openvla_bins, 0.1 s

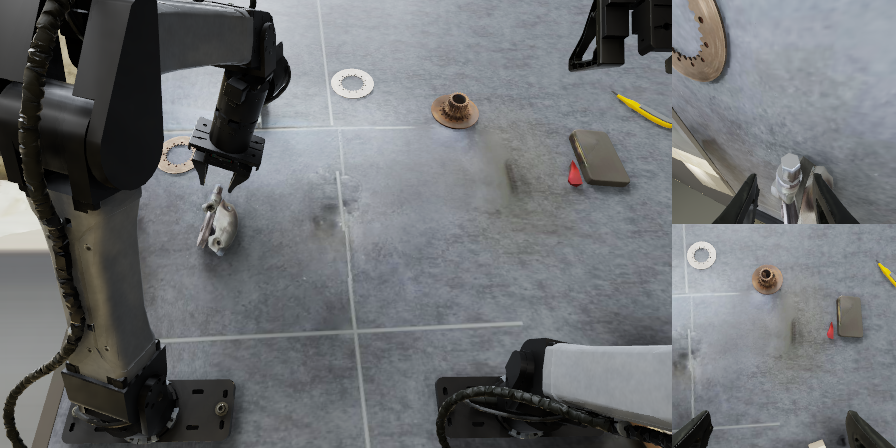R 282 -157 374, -1 4 100, 100 2 1, 93. L -189 -67 622, -41 61 68, 91 27 31, 40. Camera 554, 1 -50 -87

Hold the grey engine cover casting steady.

128 128 128 128 128 128 255 128 129 129 128 128 128 110
